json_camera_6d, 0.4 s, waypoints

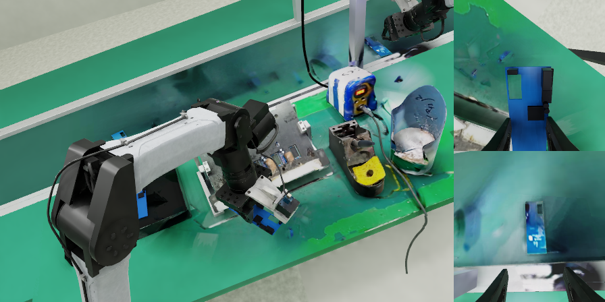R 477 -335 1039, -8 4 100, 96 -28 9, 61. L 55 123 749, 27 72 65, -64 64 -44, 38. Camera 710, -23 -66 -72
{"right": {"position": [0.477, -0.335, 1.039], "rotation": [-0.283, -0.959, 0.016, 0.956, -0.280, 0.086], "gripper": 0.061}, "left": {"position": [0.055, 0.123, 0.749], "rotation": [0.723, 0.292, -0.626, -0.636, 0.635, -0.439], "gripper": 0.038}}

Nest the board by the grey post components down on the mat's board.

{"right": {"position": [0.468, -0.346, 1.069], "rotation": [-0.278, -0.960, -0.016, 0.957, -0.279, 0.080], "gripper": 0.060}, "left": {"position": [0.077, 0.119, 0.746], "rotation": [0.599, 0.376, -0.707, -0.747, 0.581, -0.324], "gripper": 0.027}}
